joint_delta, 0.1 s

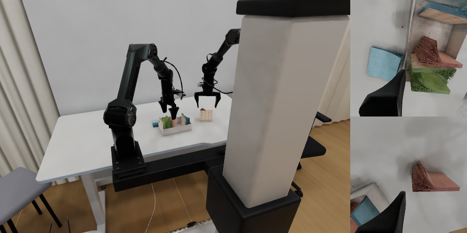R joints 16 124 -70 -1 37 38, 362 -200 108, 1 0 -100, -36 -93 0, 98. L joints -38 132 -88 0 48 41, 335 43 106, -4 -3 -100, -98 -21 5, 99. Camera -637 305 638, 84 -26 -48, -30 -95 -2

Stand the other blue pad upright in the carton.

R500500500500500500501 L536504480441525443501
